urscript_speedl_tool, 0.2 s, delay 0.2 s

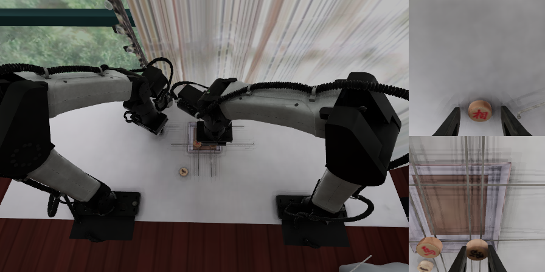R 22 569 230, 0 100 0, 100 0 0, 24. L -183 599 295, 0 100 -1, 87 0 -50, 47. Camera 614, -1 91 41, 100 1 0

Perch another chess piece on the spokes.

speedl(in_tool([0.002, -0.001, -0.001, 0.00, 0.00, 0.00]), a=5) # right
rq_move(208) # right
speedl(in_tool([0.000, 0.000, 0.000, 0.00, 0.00, 0.00]), a=5) # left
rq_move(124) # left
